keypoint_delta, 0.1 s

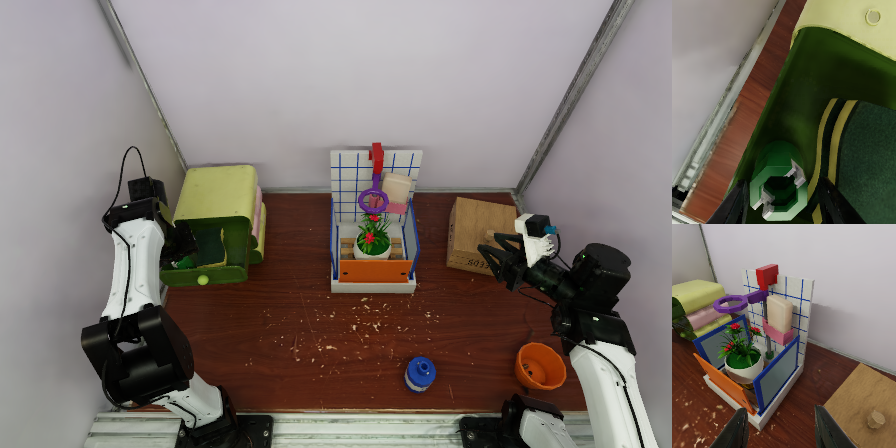R 311 576 414, -56 21 80, 82 1 57, 44. L -380 670 458, -18 93 31, 87 0 50, 49. Camera 883, -1 78 63, 100 1 0

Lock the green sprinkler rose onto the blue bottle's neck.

R500500500504500503496499498 L499506499503499502496499498
